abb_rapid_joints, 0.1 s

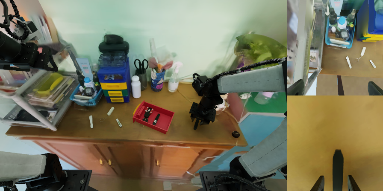R joints 12 95 50 -44 0 40, 255 -255 20, 1 1 -100, -47 -88 -1, 34. L joints 13 76 98 -84 6 12, 273 354 320, 47 0 -88, -1 -100 0, 94. Camera -79 -4 555, 69 2 -72, 1 -100 -1
T_ROB_R: MoveAbsJ [12.1,95.0,49.6,-43.8,-0.1,40.1], vmax, fine, tool0;
T_ROB_R: g_MoveTo 33.7;
T_ROB_L: MoveAbsJ [12.8,76.3,98.0,-84.0,6.2,11.6], vmax, fine, tool0;
T_ROB_L: g_MoveTo 93.9;

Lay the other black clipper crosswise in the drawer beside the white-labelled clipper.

T_ROB_R: MoveAbsJ [12.1,96.3,49.7,-43.6,0.0,40.2], vmax, fine, tool0;
T_ROB_R: g_MoveTo 33.2;
T_ROB_L: g_MoveTo 94.0;
